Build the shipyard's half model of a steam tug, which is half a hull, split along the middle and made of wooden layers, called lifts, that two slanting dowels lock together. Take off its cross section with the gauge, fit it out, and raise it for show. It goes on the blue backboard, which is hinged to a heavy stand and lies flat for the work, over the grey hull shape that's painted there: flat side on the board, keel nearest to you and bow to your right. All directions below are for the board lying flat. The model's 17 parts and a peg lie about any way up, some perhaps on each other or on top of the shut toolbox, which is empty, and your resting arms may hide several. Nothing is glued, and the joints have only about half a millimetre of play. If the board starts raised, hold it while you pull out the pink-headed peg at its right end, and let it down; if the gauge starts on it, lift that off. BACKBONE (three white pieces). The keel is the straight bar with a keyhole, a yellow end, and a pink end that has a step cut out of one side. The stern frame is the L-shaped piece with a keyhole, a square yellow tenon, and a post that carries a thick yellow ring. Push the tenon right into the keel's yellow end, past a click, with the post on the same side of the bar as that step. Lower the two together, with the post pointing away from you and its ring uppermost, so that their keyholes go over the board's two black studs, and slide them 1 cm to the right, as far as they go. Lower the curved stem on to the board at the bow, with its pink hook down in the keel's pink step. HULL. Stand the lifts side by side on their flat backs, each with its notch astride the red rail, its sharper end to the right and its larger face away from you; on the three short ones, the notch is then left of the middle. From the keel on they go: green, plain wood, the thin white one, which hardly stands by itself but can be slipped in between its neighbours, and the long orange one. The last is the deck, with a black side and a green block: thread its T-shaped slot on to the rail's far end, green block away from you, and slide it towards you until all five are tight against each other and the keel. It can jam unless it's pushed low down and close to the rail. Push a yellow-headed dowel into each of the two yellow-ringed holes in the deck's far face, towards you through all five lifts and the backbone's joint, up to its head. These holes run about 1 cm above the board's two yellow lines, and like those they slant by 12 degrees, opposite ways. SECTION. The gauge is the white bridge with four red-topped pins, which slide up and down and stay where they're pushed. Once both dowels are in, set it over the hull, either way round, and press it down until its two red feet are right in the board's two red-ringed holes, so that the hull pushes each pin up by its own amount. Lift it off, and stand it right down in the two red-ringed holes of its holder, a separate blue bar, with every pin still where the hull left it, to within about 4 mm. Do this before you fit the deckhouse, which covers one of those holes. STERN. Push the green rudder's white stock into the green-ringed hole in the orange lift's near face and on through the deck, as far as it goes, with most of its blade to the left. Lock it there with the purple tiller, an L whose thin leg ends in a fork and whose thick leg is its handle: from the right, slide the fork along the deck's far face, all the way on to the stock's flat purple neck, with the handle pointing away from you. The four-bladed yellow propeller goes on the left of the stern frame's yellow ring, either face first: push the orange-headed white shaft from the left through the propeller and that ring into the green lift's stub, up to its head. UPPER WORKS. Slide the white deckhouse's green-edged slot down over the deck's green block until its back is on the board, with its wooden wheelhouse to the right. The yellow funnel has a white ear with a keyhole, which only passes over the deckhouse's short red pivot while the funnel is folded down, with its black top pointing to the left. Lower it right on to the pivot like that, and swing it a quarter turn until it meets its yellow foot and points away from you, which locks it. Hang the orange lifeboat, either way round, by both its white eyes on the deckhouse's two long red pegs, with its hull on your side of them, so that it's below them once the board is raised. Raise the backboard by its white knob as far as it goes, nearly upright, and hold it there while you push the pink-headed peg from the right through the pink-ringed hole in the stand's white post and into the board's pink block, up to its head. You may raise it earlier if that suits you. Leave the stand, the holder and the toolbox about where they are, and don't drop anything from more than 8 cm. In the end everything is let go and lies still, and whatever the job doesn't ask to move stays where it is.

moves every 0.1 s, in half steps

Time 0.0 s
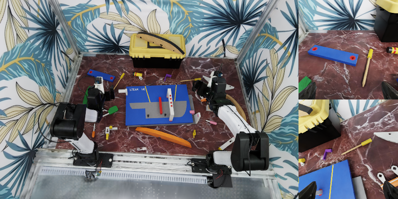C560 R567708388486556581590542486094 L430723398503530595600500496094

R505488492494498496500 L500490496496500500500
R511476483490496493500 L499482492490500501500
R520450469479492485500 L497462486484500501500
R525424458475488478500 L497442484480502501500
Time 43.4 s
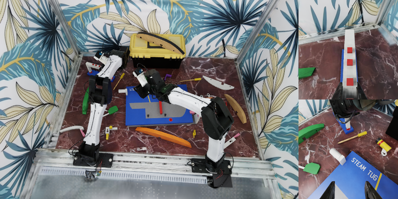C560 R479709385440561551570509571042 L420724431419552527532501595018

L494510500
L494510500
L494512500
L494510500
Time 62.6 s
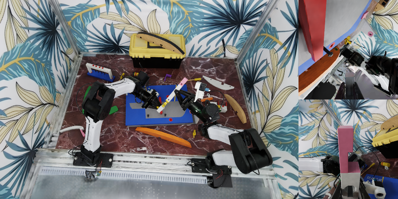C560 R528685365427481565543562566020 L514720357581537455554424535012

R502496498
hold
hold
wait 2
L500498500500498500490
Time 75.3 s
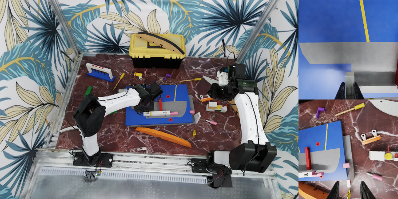C560 R573693364480588544597525493029 L490729363500596529600499503012

L500508502502500496490
L500508504502500494490
L500508504
L502506506
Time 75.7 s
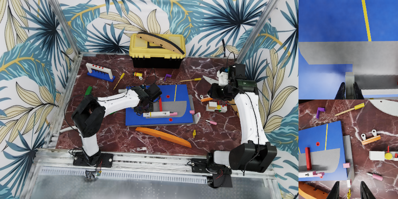C560 R573693364480588544596525493029 L489731362501596530600498503012

L504508504
L504510504
L500516502
L500522500498502500490
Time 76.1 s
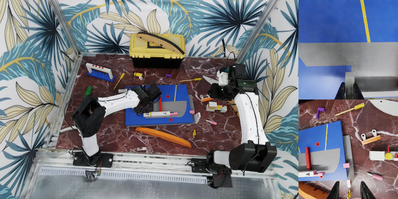C560 R573693364480588544596525493029 L490732363502595530600497503012

L496528498
L496530498496502504490
L492534499494502504490
L492534497494502506490
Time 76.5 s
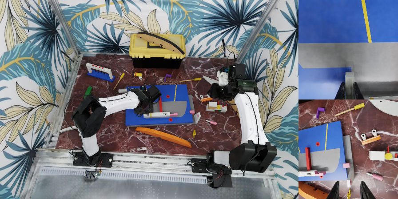C560 R573693364480588544596525493029 L490734363503595531600496503012

L490536497494502506490
L488534493493502508490
L483536491491502513490
L479538487489502515490
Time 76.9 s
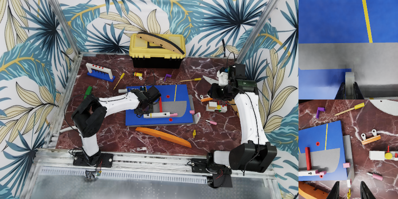C560 R573693364480588544596525493029 L490735363503595531600495503012

L475540486487502517490
L473538488489502517490
L475536488489502515490
L477534487489502515490
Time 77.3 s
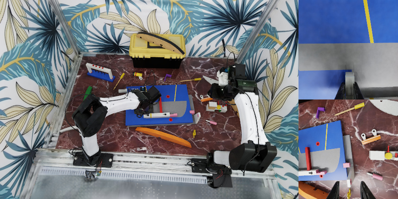C560 R573693364480588544596525493029 L490736363503595531600496503012

L477534487489502515490
L477532487489502515490
L477532487489502515490
L479528487489502513490
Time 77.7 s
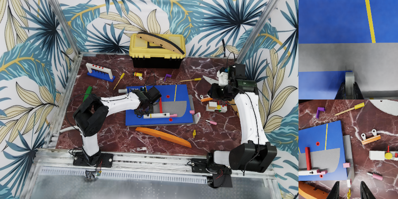C560 R573693364480588544596525493029 L490737363502595531600497503012

L481524487491502511490
L481524487491502511490
L481524487491502511490
L479524485491502513490
L479526485491502513490
L479526485491502513490
L479526485491502513490
L479526483491502513490
L479528481491504515490
L479528481489504515490
L477530481489502515490
L503520490494502502490
L532510498497502490490
L556500504501502480490
L581490511502504470490
L587484512504504468490
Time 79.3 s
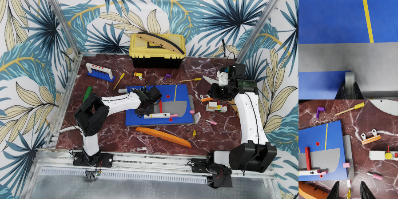C560 R573693364480588544596525493029 L490737363502595530600497502012

L591480516506502464490
L597476518508502461490
L603470519509502457490
L603470519509502457490
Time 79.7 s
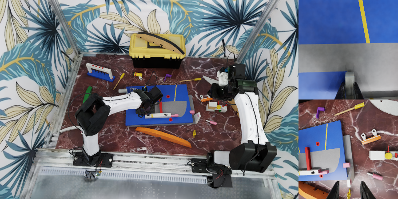C560 R573693364480588544596525493029 L492737363502595530600497502012

L599470518507502459490
L599470518507502459490
L597470518507502459490
L577476517506502466490
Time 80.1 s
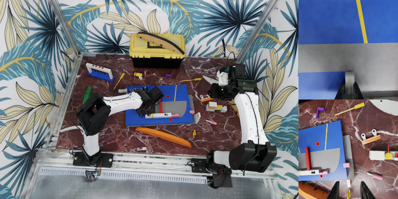C560 R573693364480588544596525492029 L492737363503595530600497502012

L561480514506502474490
L549484513505500478490
L547484513505500478490
L539488512503500482490
L533490510503500486490
L527492508503500488490
L521492509501500490490
L516496505501500492490
L510496505500500494490
L506498504500498496490
L506498504
L508498501
L510498503
L510498503
L510498503
L510498503
L508498503
L508498503
L508498501
L508498501
L508498501
L506498504
L508498503
L506498504
L506498504
L506498504
L506498504
L506498504
L504498504
L504498504
L504498502
L504498502
L504498502
L504498504
L504498504
L504498504502500498514
L504498502502500498509
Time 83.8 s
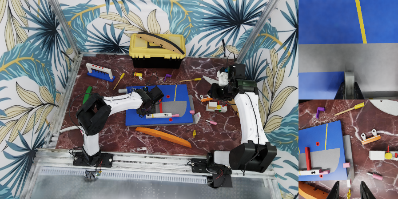C560 R573693364481588544596525492029 L493737363504595530600495503017

L504498502502500498507
L494498500
L494498500
L496498500
L496498500
L496498500
L494498500
L496490498
L496482494
L493474492
L493466490
L493460490
L493456488
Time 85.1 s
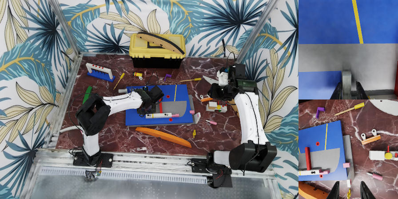C560 R573693364481588544596525492029 L494736363505595530600494504021

L491456487
L491456485
L493456484
L493458482
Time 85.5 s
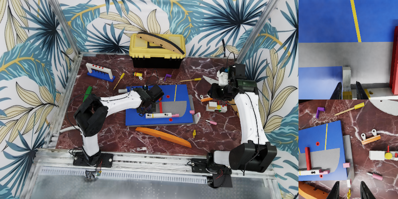C560 R573693364481588544596525492029 L493732363505595530600494503021

L491460483
L491458483
L450456471494494502500
L411456460490488503500
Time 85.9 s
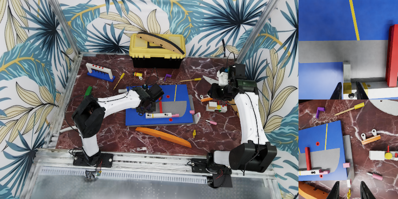C560 R573693364481588544596525492029 L492728361506595531600492503021

L362470447484480503500
L328494441478474505500
L318512440474472508500
L323518435472474508500
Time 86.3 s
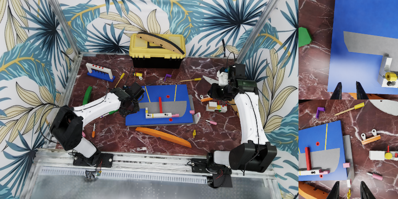C560 R573693364481588544596525492029 L468725357504596527598491519021

L331518435472478506500
L333516431470480506500
L335518429470484506500
L339518424468486504500
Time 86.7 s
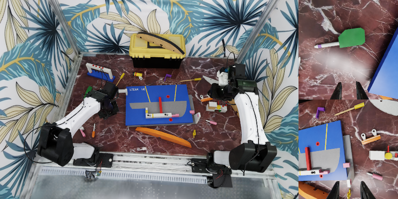C560 R573693364481588544596525492029 L441726352499598520592493538021

L343520420468488502500
L346518418466490500500
L367518420468496498500
L387516425470500496500
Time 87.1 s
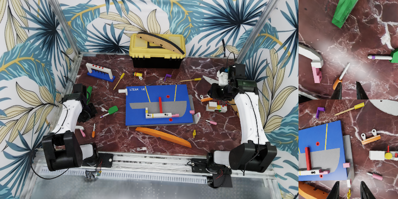C560 R573693364481588544596525492029 L413728346494599512584498554021

L420516433472506494500
L438514442475508492500
L463506454481510491500
L478500465486508493500
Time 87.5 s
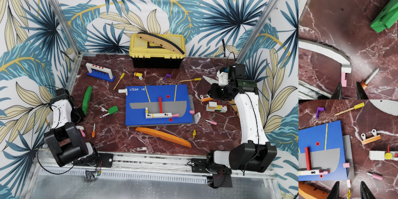C560 R573693364481588544596525492029 L401731340495600504583502556021

L498496476488508493500
L507494480490506493500
L511494479490504493500
L513494477490502493500
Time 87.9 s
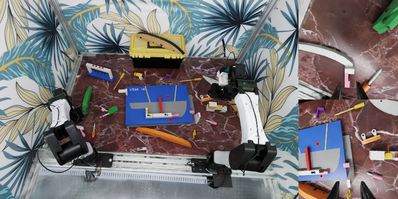C560 R573693364481588544596525492029 L399731340495600503584502554021

L513496477490502493500
L513496477490502493500
L511496479492500493500
L509498483494500494500
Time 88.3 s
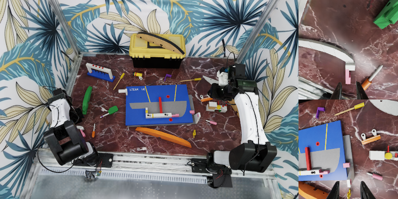C560 R573693364481588544596525492029 L400730338497600501584502554021

L507500490496500496500
L506500494
hold
hold
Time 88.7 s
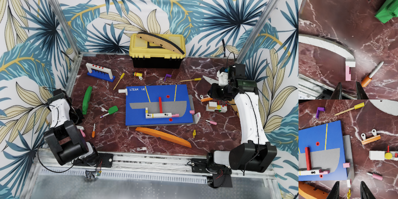C560 R573693364481588544596525492029 L401730337498600499584502553021

hold
hold
L500510502502500500515
L500522502502500500515
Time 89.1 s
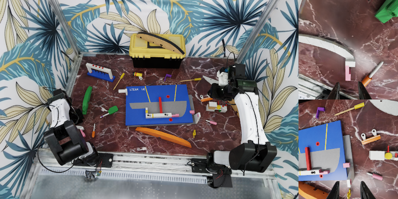C560 R573693364481588544596525492029 L401730337498600499584502553027

L500532502502500500509
L502542502
L500544502502498500500
L500544504
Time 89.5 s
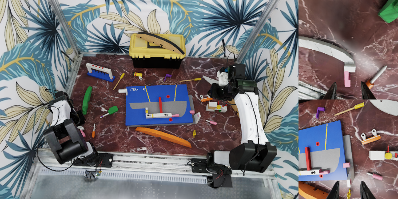C560 R573693364481588544596525492029 L401735337499600499585502553035

L498542506
L498540506
L498536506
L498526504
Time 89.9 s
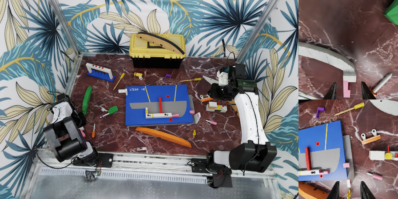C560 R573693364481588544596525492029 L401740337499600499585501553035

L498522504
L500524502
L502528500
L502530498
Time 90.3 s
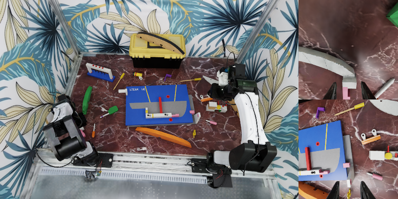C560 R573693364481588544596525492029 L401742337499600500585501553035

L502524500
L500518500
L502514500
L502512498
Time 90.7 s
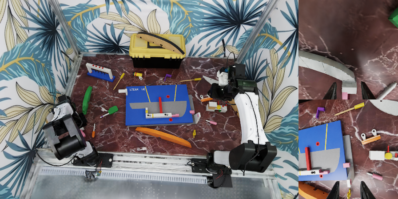C560 R573693364481588544596525492029 L401743338498600501585501553035

L504512496
L504512496
L504510496
L502506500
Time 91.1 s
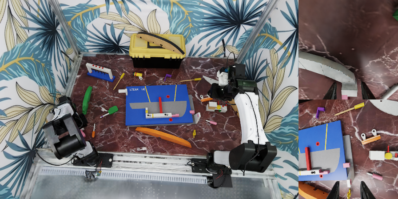C560 R573693364481588544596525492029 L401745337499600500584501554035

hold
hold
hold
hold
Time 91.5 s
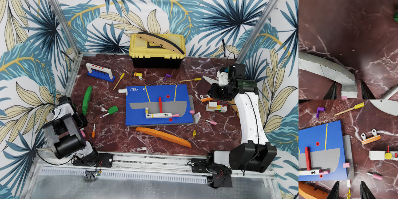C560 R573693364481588544596525492029 L401745338498600501584501555035

L500500498500500500464
L500500498500500500464
L500500498502502500481
L500498500502502500481
L500498500500502500481
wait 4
L502474500
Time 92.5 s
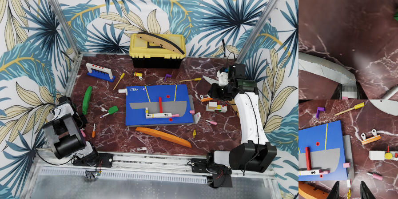C560 R573693364481588544596525492029 L401745337499600500584501555020

L504450498
L532434492502526500490
L559428488502550500490
L589440476500572500490
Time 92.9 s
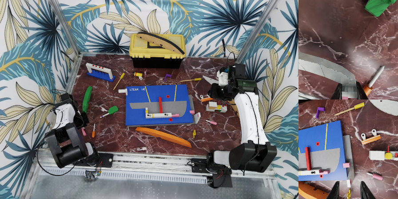C560 R573693364481588544596525492029 L407737337498600503591501541020

L600448465496578498490
L600460463494580498490
L598470462494580500490
L596484464494578500490
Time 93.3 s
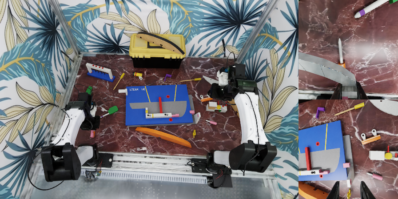C560 R573693364481588544596525492029 L424731333500600504600500495020

L592494466496576502490
L590512466496574502490
L590526468496574502490
L583532475498564502490
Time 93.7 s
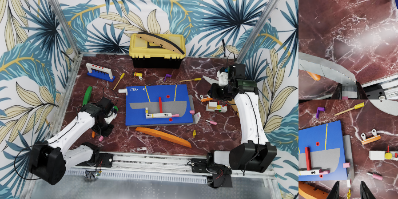C560 R573693364481588544596525492029 L440733326501600500586499449020

L577532487502556502490
L566526498506544500490
L556520502508536497490
L541514507508522497490
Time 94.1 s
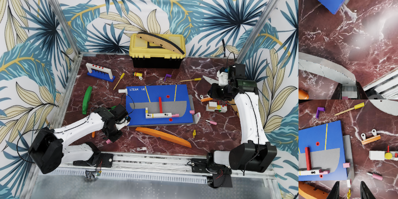C560 R573693364481588544596525492029 L451737323501600499569499427020

L529510508508516499490
L517506509506508500490
L507504510
L503502510
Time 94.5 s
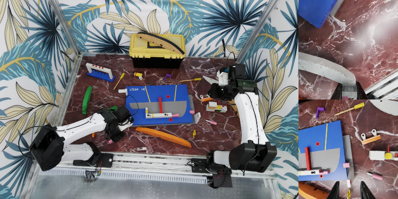C560 R573693364481588544596525492029 L453738323502600501565499424020

L501502508
L500502506
L498502506
L498500506
L500500504
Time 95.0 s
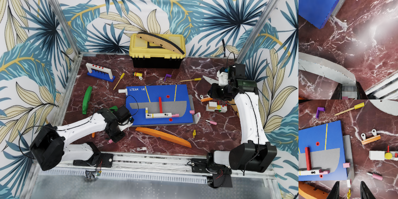C560 R573693364481588544596525492029 L453738324501600501565500424020

hold
hold
L502504502
L502510502
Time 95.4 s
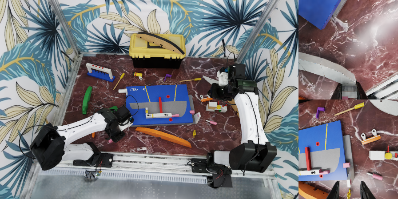C560 R573693364481588544596525492029 L453739324501600502565501424020

L500516500
L500520500
L500520500
L502514502
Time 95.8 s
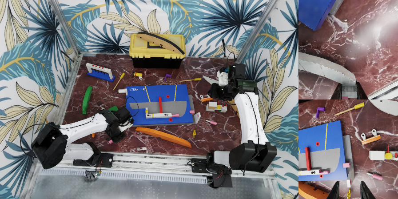C560 R573693364481588544596525492029 L453741324501600501565501424020

L502512502
L502514502
L502516500
L500516500
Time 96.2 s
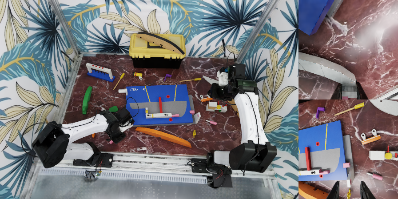C560 R573693364481588544596525492029 L453744324501600502565501424020

L502514502
L502514502
L502510502
L500500500
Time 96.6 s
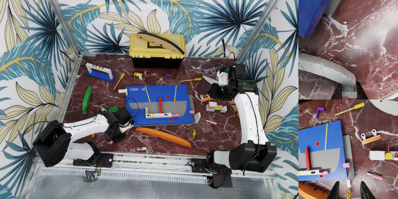C560 R573693364481588544596525492029 L453745324501600502565501424020

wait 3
R500500500500500500508 L500500500500500500514
R500500500500500500508 L500500500500500500512
L500500500500500500511
hold
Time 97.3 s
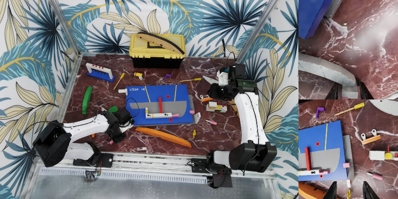C560 R573693364481588544596525492036 L453745324501600502565501424031

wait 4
L500494498
L500490498
L498484498
L498478500
L500474502
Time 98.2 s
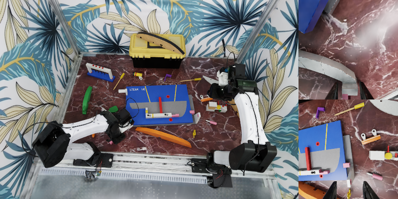C560 R573693364481588544596525492036 L453744324501600501565501424031

L504470504
L504470504
L504470502
L494442530505486492500
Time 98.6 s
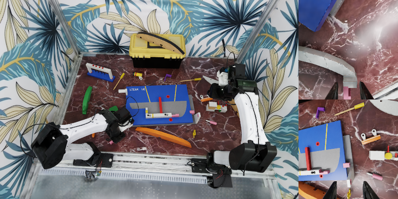C560 R573693364481588544596525492036 L453741324501600502565501424031

L488412559509474485500
L480386593517458477500
L475382606518452473500
L471386604516450471500
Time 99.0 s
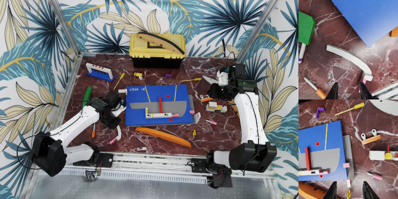C560 R573693364481588544596525492036 L449725341509598515582501443031

L473390604514450469500
L479390606516452467500
L481390611516450465500
L485398603516452465500
